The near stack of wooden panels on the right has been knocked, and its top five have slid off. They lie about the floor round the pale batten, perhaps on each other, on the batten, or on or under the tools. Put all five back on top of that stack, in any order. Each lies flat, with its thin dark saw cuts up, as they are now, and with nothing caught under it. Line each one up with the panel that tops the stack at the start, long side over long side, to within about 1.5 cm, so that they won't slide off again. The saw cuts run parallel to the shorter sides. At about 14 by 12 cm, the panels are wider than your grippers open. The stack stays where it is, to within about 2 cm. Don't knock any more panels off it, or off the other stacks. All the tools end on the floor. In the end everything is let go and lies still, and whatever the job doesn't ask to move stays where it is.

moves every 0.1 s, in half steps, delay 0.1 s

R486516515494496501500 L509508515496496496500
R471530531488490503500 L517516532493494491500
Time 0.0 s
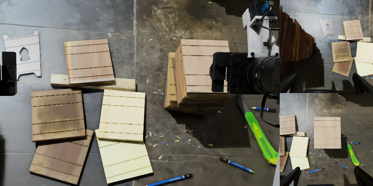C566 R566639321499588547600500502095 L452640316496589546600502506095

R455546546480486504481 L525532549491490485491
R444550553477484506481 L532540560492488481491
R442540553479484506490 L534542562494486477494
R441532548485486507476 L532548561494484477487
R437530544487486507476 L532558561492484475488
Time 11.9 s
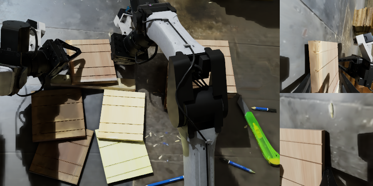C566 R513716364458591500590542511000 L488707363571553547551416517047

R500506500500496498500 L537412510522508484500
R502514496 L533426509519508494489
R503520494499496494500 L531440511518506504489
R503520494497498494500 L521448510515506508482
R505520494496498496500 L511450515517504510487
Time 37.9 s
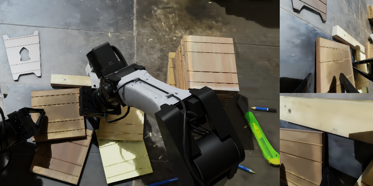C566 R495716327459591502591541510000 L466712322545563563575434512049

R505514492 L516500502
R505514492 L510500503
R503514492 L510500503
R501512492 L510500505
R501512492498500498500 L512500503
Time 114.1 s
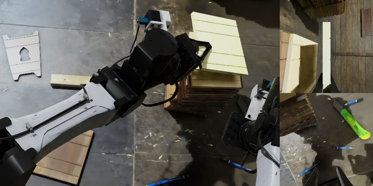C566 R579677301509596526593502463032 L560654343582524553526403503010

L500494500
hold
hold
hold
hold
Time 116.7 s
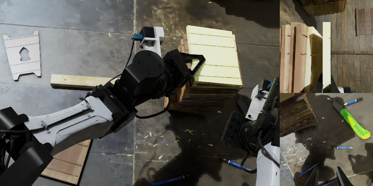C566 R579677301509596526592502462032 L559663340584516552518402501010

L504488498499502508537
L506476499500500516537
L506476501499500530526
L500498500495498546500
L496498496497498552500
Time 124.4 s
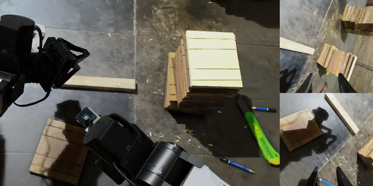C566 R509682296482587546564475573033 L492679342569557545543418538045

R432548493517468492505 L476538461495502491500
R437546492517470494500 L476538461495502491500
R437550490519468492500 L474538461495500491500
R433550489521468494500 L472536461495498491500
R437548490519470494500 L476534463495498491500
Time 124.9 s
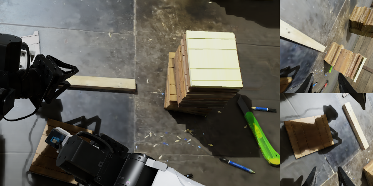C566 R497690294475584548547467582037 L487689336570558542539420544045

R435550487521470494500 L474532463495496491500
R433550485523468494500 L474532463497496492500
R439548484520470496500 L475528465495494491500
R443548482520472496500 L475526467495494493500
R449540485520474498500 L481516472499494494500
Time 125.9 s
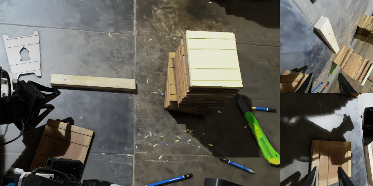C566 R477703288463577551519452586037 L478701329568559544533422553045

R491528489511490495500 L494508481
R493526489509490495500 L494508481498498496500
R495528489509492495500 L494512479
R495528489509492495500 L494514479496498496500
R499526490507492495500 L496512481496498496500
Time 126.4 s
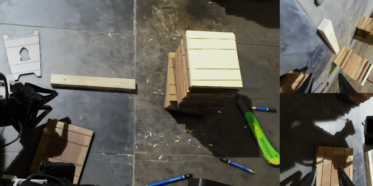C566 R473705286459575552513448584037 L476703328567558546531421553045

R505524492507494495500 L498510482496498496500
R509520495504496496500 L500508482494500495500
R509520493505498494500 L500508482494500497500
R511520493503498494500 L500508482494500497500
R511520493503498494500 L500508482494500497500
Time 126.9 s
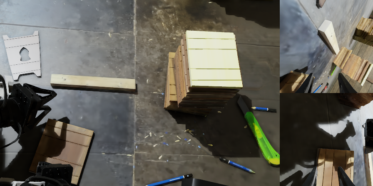C566 R472706286458574553512447584037 L476703328567557547531421553045

R511518495 L500508482494500497500
R506510499 L501502488
L501498494
L500496498
hold
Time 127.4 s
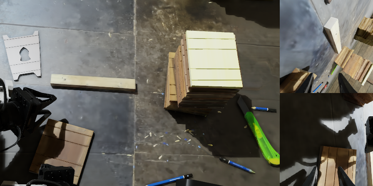C566 R474708285460574553510446583037 L476704326568558545530422555045

hold
hold
hold
hold
hold
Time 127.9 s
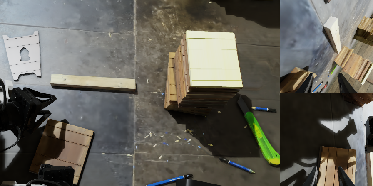C566 R474708285460574553510446583037 L476704326568558545530422555045

hold
R496496500502500500500 L502500500
R490492503
R492502503
R492514503
R490510503
R490512503
R492510503501502506500
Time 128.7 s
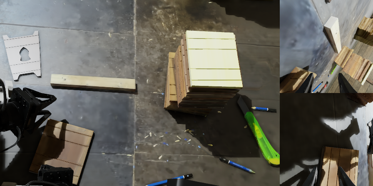C566 R473710285460575554509445583037 L476704326568558545529422555045

R494510503
R498512504
R497508506
R499504510
R503502514
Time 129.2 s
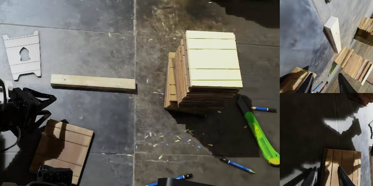C566 R473712286459574554510445583037 L476704326568558545529422555045

R504500519
R504500519
R503500514
R501502508
R502502504
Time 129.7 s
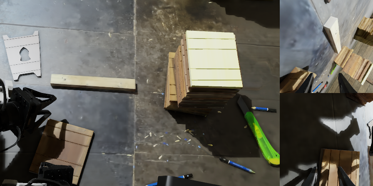C566 R473712287459573555510444582037 L476704326568558545529422555045

R502502504
R502502504
hold
hold
hold
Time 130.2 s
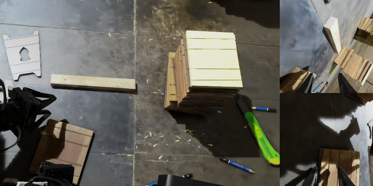C566 R473712288459573554511445583037 L476704326568558545529422555045

hold
hold
R503498506500496500500
R507494511500494500500
R509494515502492500500
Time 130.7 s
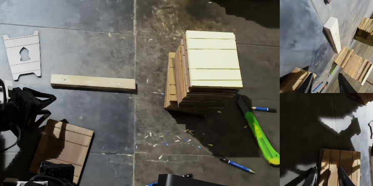C566 R473713288459574554510445583037 L476704326568558545529422555045

R510492517502492500500
R512492521502492500500
R516490526502492500500
R519492530502492500500
R519490530502490500500
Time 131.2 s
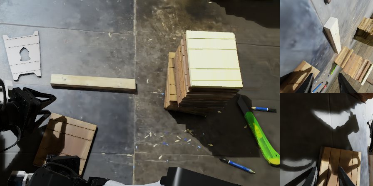C566 R477713293457574552507446584037 L476704326568558545529422555045

R519492530502490502500
R519492530502490502500
R517492530502490502500
R517490530502490500500
R517490528502488500500
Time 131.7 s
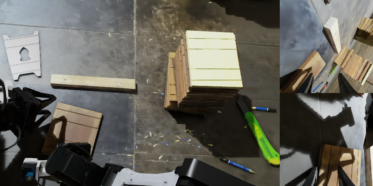C566 R482713300455574551505446584037 L476704326568558545529422555045

R516492524502490500500
R510492517502490502500
R507492513502492502500
R507492513
R507492513502498500500
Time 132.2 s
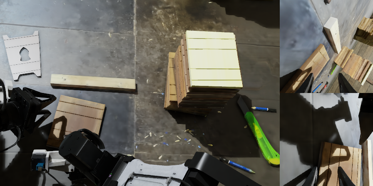C566 R485713304454574549502446584037 L476704326568558545529422555045

R509492513
R509492513502502500500
R511492515
R507492511
R504492504
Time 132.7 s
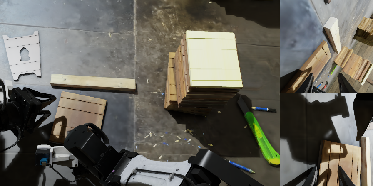C566 R488713308455574550503446584037 L476704326568558545529422555045

R500492500
R498492500
R498492500
R498492500
R498492500
R500494500
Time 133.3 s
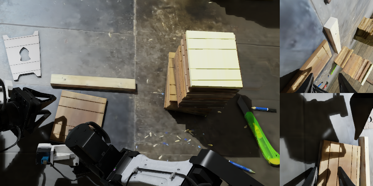C566 R488712308454574550503445584037 L476704326568558545529422555045

hold
hold
R502504498
hold
hold
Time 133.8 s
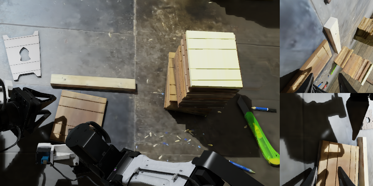C566 R488712308454573550503445583037 L476704326568558545529422555045

hold
R506504503500504500500
R513506507500508500500
R519506514500504500500
R520504520500502502500
R518500522500498502500
R514498518502494502500
R511498515502492502500
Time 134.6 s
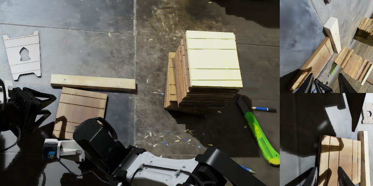C566 R492713311455574550504446584037 L476704326568558545529422555045

R509496515502490502500
R503496510502492502500
R501498514
R502498520
R502498518
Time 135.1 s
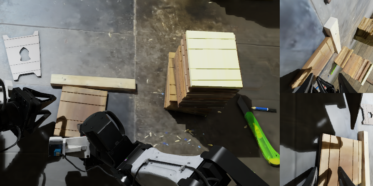C566 R493713312452574546500447585037 L476704326568558545529422555045

R502498524
R501496528506504499500
R499496528506504499500
R499496528506506499500
R499496528506506499500
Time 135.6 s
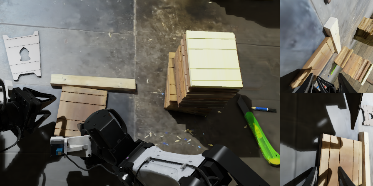C566 R493713312451574545499448585037 L476704326568558545529422555045

R499496526506506499500
R499496528506506499500
R499496528506506499500
R499496528506506499500
R499496526506506499500
R499496526506506499500
R499496526508508499500
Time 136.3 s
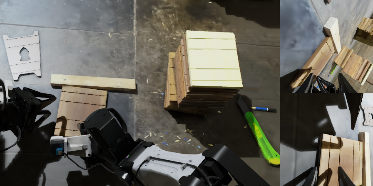C566 R493713312451575544499449586037 L476704326568558545529422555045

R507494529510508499500
R515492532512510499500
R521490532514512499500
R527488535516512500500
R524484537516514500500
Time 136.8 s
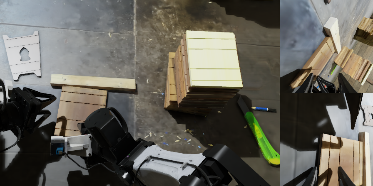C566 R493713312450575544499449586037 L476704326568558545529422555045

R520482540518514500500
R510478537518514500500
R508472541520514502500
R506462545522514504500
R501452548523514506500
R499442552525514507500
R496432556527516509500
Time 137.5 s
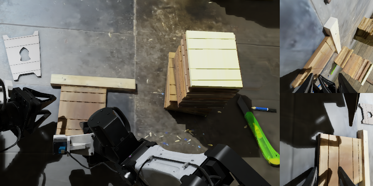C566 R494713313450574545500448585037 L476704326568558545529422555045

R496412558529516511500
R494396560527516511500
R496388560525514509492
R498388558523514506492
R504396563522514504488
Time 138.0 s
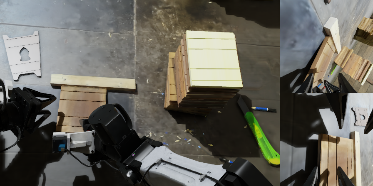C566 R494705313450574545500447585031 L476704326568558545529422555045

R507402567520516502492
R511412571518514500494
R513418576518514498500
R513432570518514500500
R514448562520514500500
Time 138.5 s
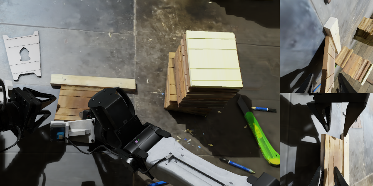C566 R494696316450575544499449586023 L476704326568558545529422555045

R513462556522516500500
R513470550520514500500
R513472548520516500500
R513472548520516500500
R513472548520516500500
R513472548520516500500
R513472548520516500500 L513500507496500500500
R513472548520516500500 L529502513490500499500
R513472548520516500500 L540506518490500499500
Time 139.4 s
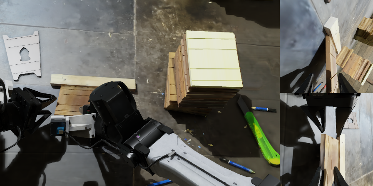C566 R494693317450574544499449586023 L477704326568558544530422556045

R513472548520516500500 L540508522492498499500
R513472548520516500500 L532512521494496501500
R513472548520516500500 L520508520498494502500
R513472548520516500500 L518504524
R513472548520516500500 L516502524
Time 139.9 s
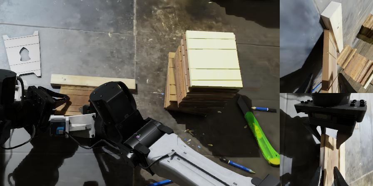C566 R494693317450574544499449586023 L484705327569560541531425558045

R513472548520516500500 L518504522
R513472548520516500500 L518502522
R513472548520516500500 L512500521
R513472548520516500500 L506498519
R513472548520516500500 L502498516
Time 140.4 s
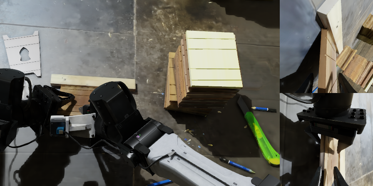C566 R494693317450574544499449586023 L486706328568560542530425559045

R513472548520516500500 L499498514500498500460
R513472548520516500500 L495498512500498500460
R513472548520516500500 L495498512500498500476
R514478546518514498500 L497500512504502502484
R514480546516514498500 L497502510506502505484
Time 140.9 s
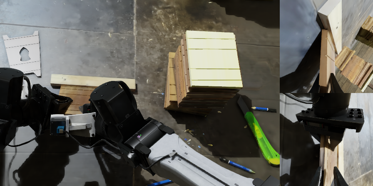C566 R494693318449574545500448585023 L486706328569559542527425561017

R514480544516514498500 L499502510506504505484
R514480544516514498500 L499502510506504505490
R514480544516514498500 L499502510507504507490
R514480544516514498500 L499502508507504507490
R514480544516514498500 L499502508507504507490
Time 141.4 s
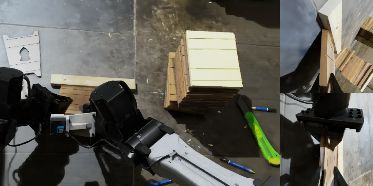C566 R494692318449573545500447585023 L486705328569559542527426562017

R514482544516514498500 L499502508508504505490
R514482544516514498500 L499502508508504505490
R514482544516516498500 L499502508508504505490
R514482544516516498500 L499502508508504505490
R507492515510510497500 L499502508508504505490
R499502488506506499500 L499502508508504505490
R495508465502504498500 L499502508508504505490
R499510450502504498492 L499498508507502507490
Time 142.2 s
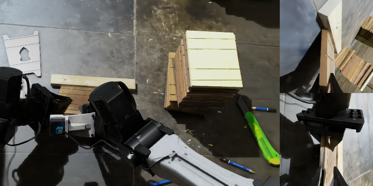C566 R494693317451573547500446584022 L486705328570559541527426561016

R496508437500504500492 L499496510507500507490
R497504433500504502491 L499486508507500507490
R499504434498504504495 L499476508507500507490
R502506440496506502500 L498454504507500507490
R503508446496506502500 L498440504507498507487
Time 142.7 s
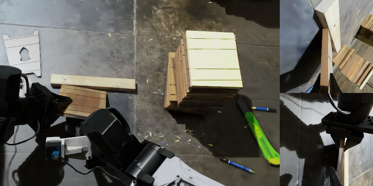C566 R493693305450572548499444583010 L487701330571557542528423557010

R527486471490516501500 L491444507501492510492
R553464489484526502500 L493442507495488506492
R574454505480536504500 L503428528506486505492
R581452516479542506500 L510420541512484505492
R565470509480534504500 L513432535512486501492
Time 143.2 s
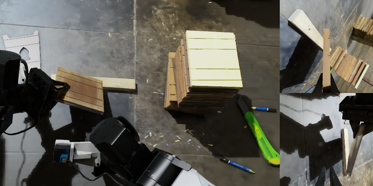C566 R502686304456573552513448585010 L486690335563560549534422552009

R566482503478534502500 L516430538514486499492
R566480501478534504500 L520426540516488498492
R558476502481532506500 L522426538517488496492
R558470500485532509500 L530416541521490494492
R559472498485534509500 L532418541521490494492
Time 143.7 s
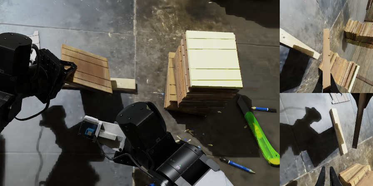C566 R514682307467578554531455584010 L489681342559557557537418544009

R553476495485530509500 L530426537517490492492
R553474495485532511500 L536422538519492492492
R557474494485534511500 L540424538519492490492
R549478493487530511500 L539432532517492490492
R549476491489532511500 L545424533519494488492
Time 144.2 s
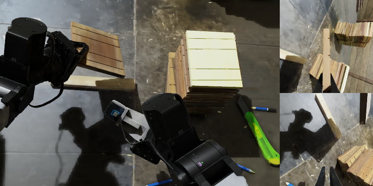C566 R528678309479581555553462576010 L497668349558550564539414532010

R551478489489534511500 L549416533521494486492
R545478488489530511500 L545418531520494486492
R545476488489532511500 L552414527522494484492
R548478485489534513500 L554412525522494484492
R542480486491532511500 L550420523520494484492
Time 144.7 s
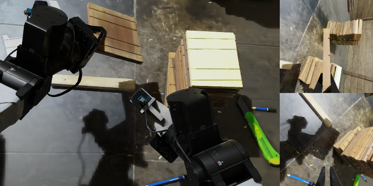C566 R539674308488583555570468564010 L506658353558543569539411522010

R542480482491534511500 L556418520520496482492
R542480482491534513500 L559416516522496480492
R540482484493532511500 L555422514520496480492
R540484482493534511505 L563420510520498480492
R538484480491534513505 L567418509518496478492
